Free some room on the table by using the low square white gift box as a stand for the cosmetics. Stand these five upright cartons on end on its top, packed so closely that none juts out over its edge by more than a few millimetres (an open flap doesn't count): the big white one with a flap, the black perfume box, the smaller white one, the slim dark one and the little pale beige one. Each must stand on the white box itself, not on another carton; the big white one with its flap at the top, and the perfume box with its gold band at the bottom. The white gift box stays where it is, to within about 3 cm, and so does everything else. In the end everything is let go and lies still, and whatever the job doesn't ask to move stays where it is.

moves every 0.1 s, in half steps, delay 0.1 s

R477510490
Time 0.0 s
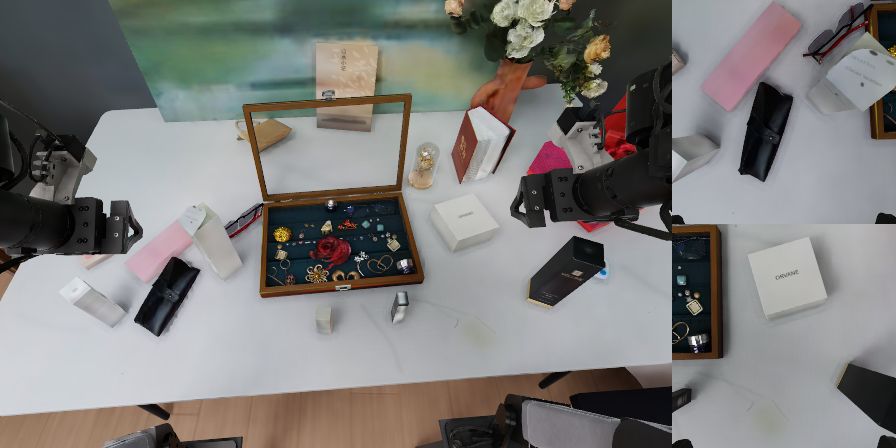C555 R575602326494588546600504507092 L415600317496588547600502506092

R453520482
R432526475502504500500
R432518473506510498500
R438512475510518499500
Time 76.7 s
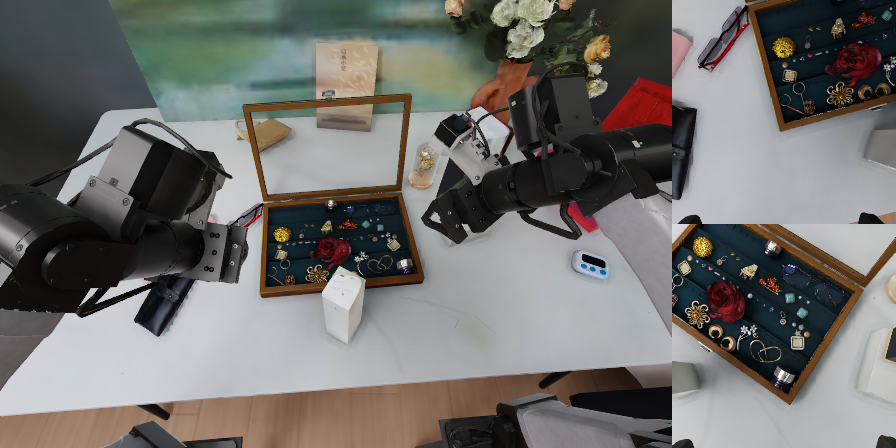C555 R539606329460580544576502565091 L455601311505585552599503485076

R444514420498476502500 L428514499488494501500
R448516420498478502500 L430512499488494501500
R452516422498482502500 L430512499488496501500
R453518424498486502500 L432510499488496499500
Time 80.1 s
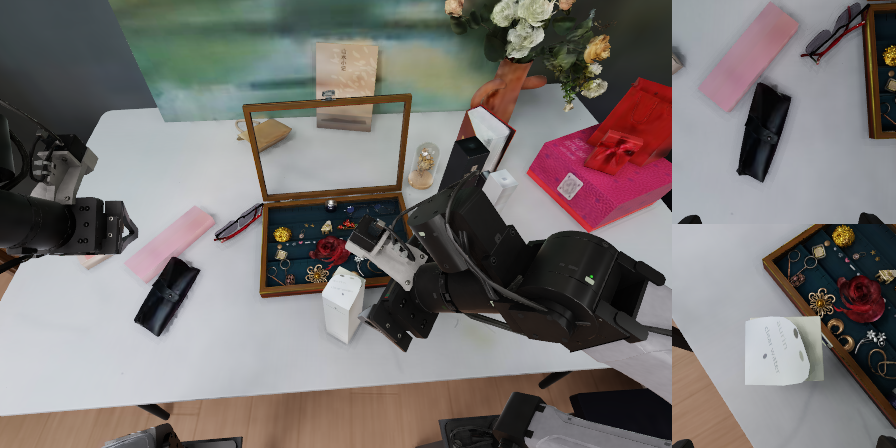C555 R512615298447579531552502585091 L416600317497588547600501505076

R470554520
R462554527
R454552531
R454546529
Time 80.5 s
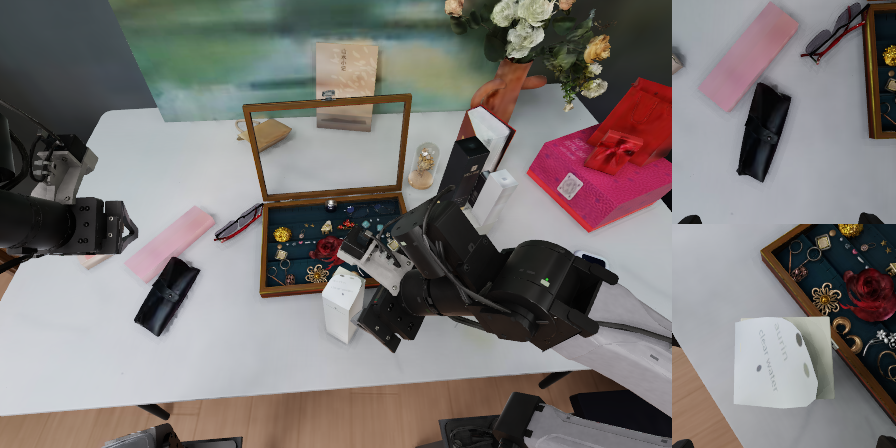C555 R509625300448580529552502586091 L416600317497588547600501505076

R460532525
R468526522
R472522520
R477524516
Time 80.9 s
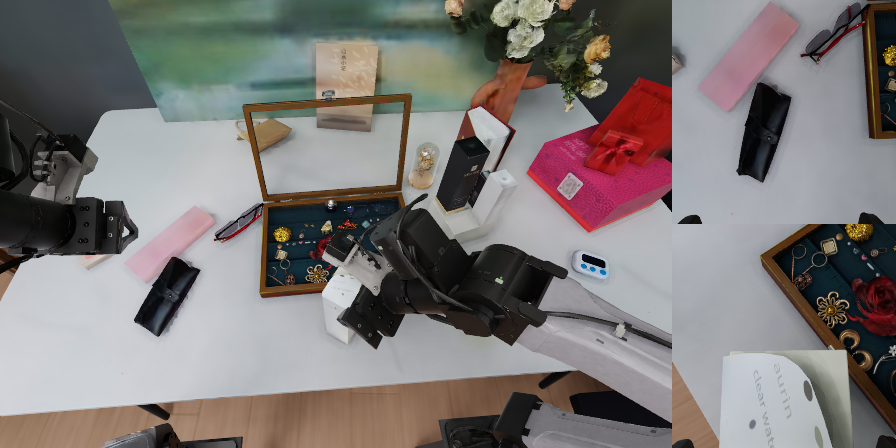C555 R504629303447579529551502586091 L416600317497588547600501505076

R479522514
R485516511
R487516511
R487518509
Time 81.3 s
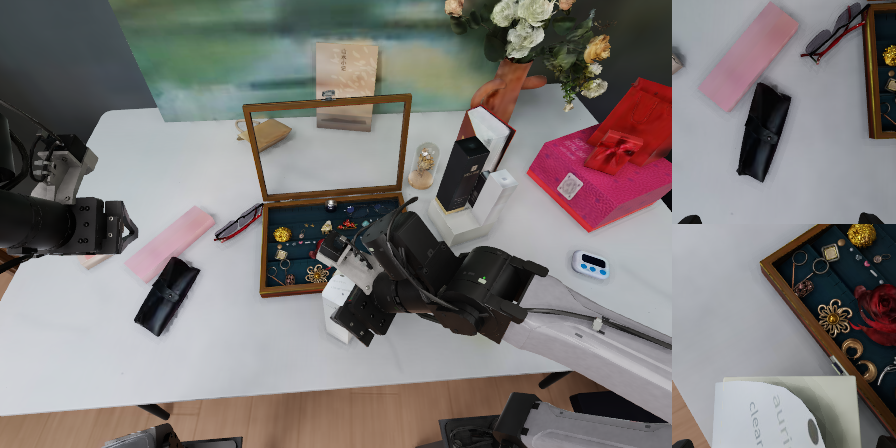C555 R502631304446579530551502586091 L416600317497588547600501505076

R487524511
R487526511
R489520509
R494514506
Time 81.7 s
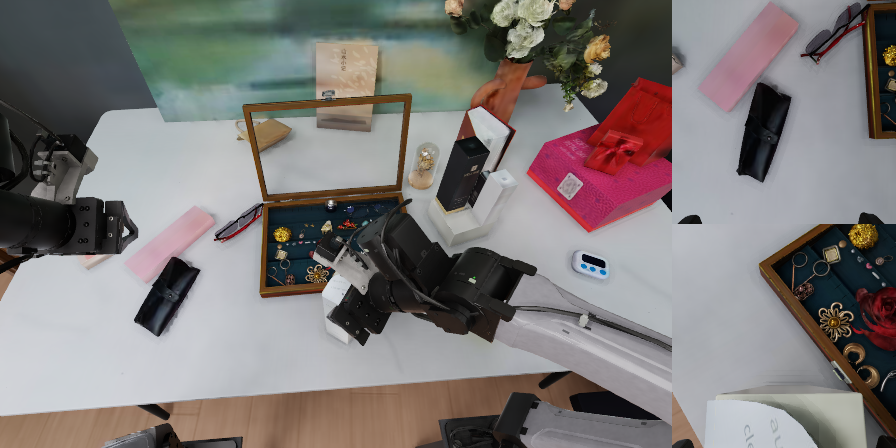C555 R501634305446579530551502586091 L416600317497588547600501505076

R496510504
R496510504
R498510504
R498510504
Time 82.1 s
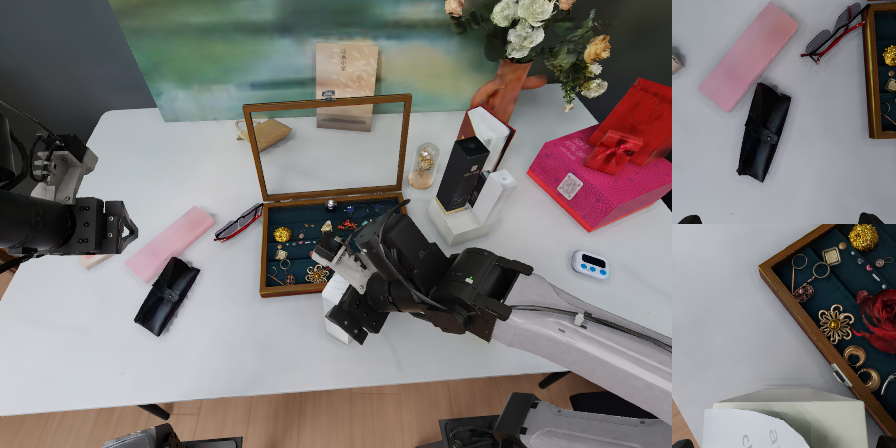C555 R500633305446578530551502586091 L416600317497588547600501505076

R498510502
R500506502
hold
hold
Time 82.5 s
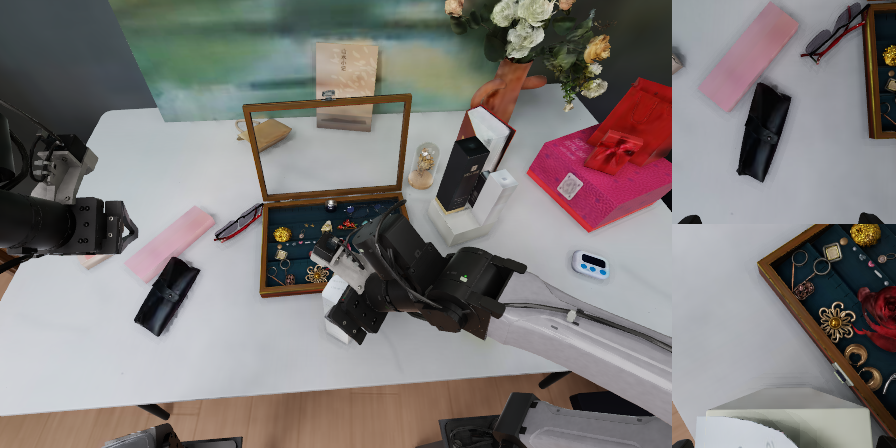C555 R500635305447579530551503586091 L416600317497588547600501505076

hold
R500500500500498500460
R500500500500498500460
R500500500500498500473
R500500500500498500488
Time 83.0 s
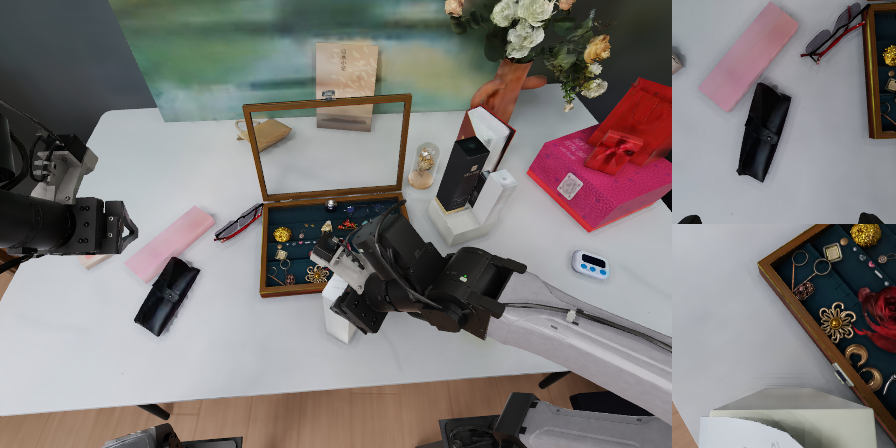C555 R500635305447579529551503586057 L416600317497588547600501505076

R500500500500500500490
R500500500500500500490
R500500500500500500490
R500476500
R500450500
R510410507500506500490
R519374513502512502490
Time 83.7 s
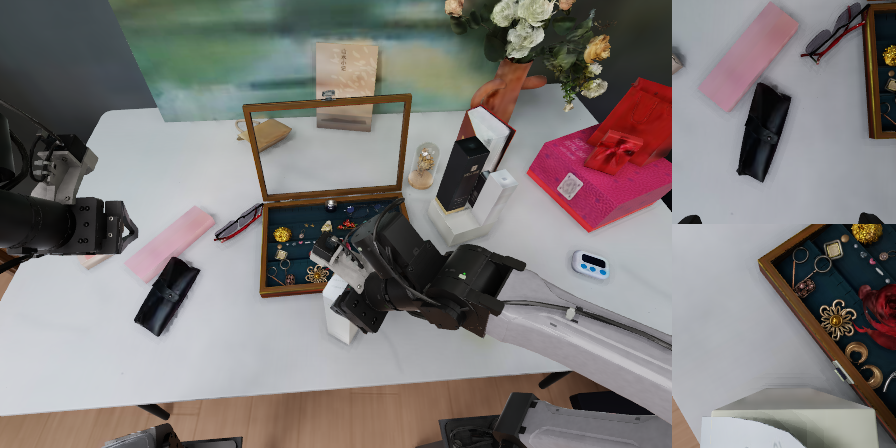C555 R501633305449581527551503586056 L416600317497588547600501505076

R542370531508518507490
R565390543506524506490
R587432547502526500490
R588446537502522500490
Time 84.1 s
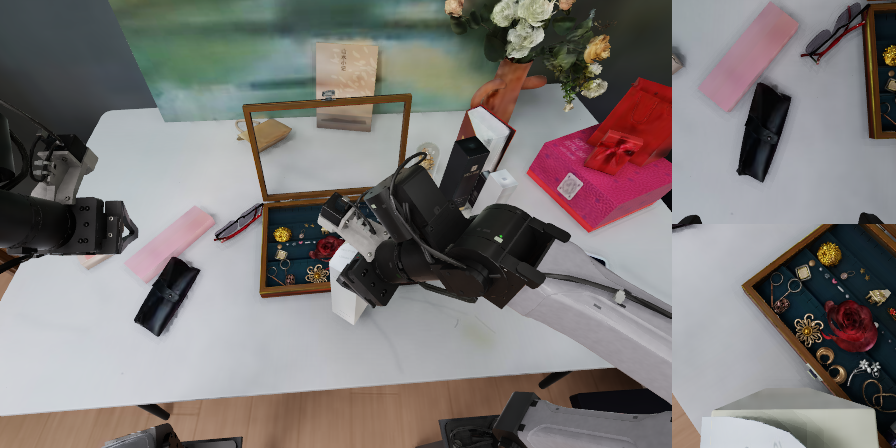C555 R505619311450580534559503581056 L416600317497588547600501505076

R580450532504518502490
R574446532508514507490
R570440533511514509490
R564438533513512511490
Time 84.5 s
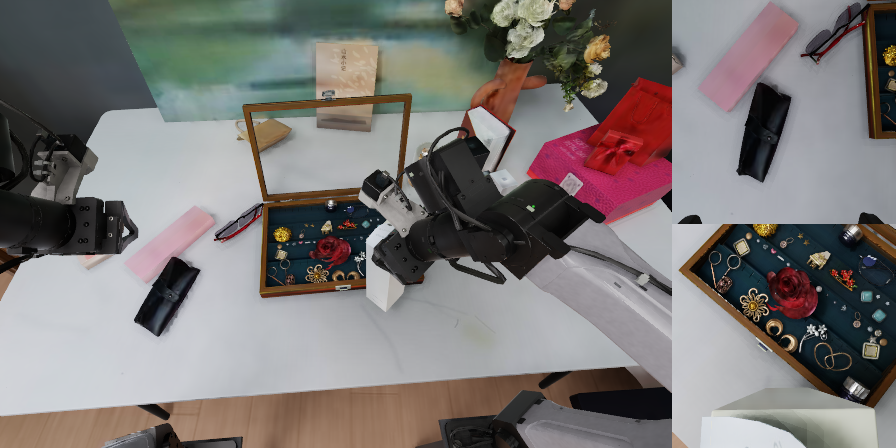C555 R520619319460584538571502570056 L416600317497588547600501505076

R562438531513512511490
R560440533513512511490
R560440533513512511490
R558442534515512511490
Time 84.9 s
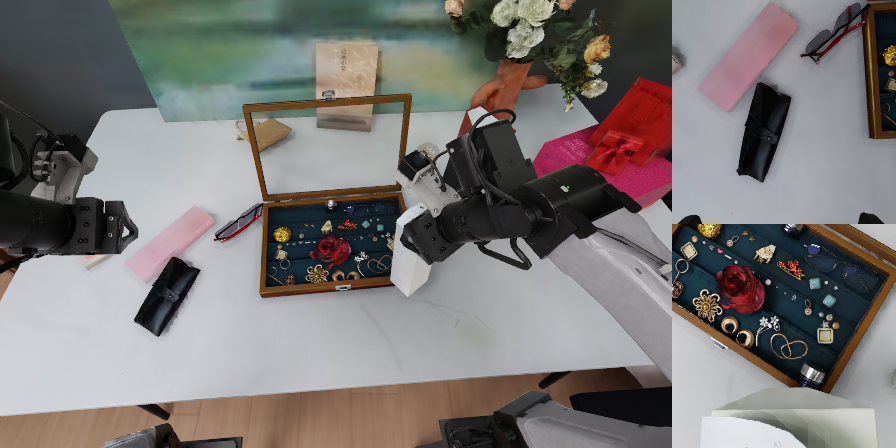C555 R533617327466583544581501559056 L416600317497588547600501505076

R558444534513512509490
R557448536513512509490
R557450540511510509490
R555454544512510507490
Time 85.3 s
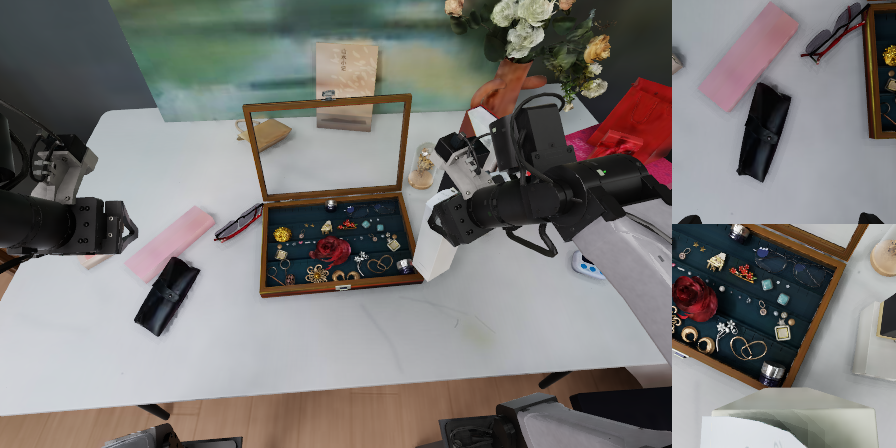C555 R544615333471582549587501550056 L416600317497588547600501505076

R555456544512510507490
R553456544512508507490
R555458546512508507490
R554458550514508505490
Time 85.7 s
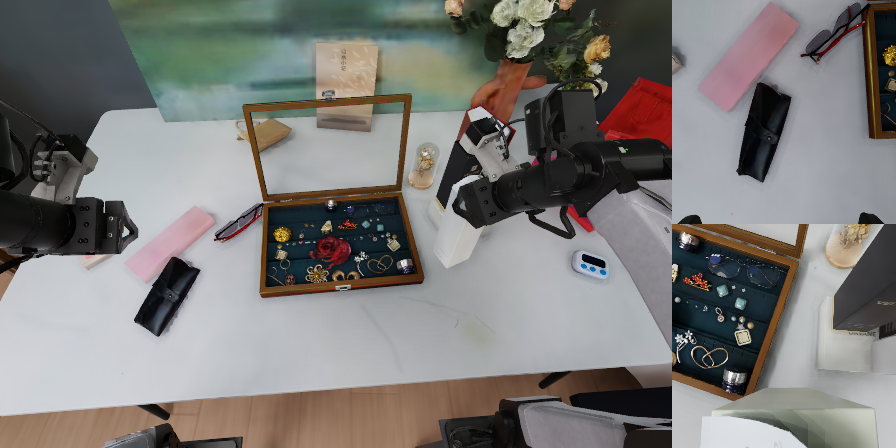C555 R556615340477583551592501540056 L416600317497588547600501505076

R548466552514506505490
R540468551514504505490
R525464546516500505490
R513466547520496505490
